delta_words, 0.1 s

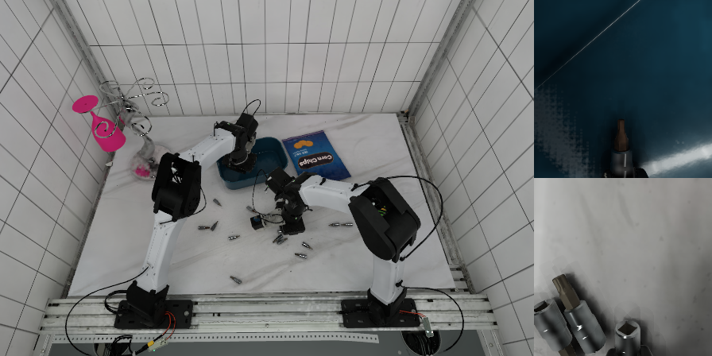R 49 895 418, -17 99 -3, -21 -1 98, 10. L -90 890 646, 4 98 21, 94 3 -34, 10. Camera 909, 0 82 57, 100 1 0

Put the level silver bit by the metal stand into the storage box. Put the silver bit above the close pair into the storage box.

R right 1 down 4 near 2 tipaway 0 close 10 L right 11 up 13 away 11 tipaway 4 cw 6 tipright 3 open 15
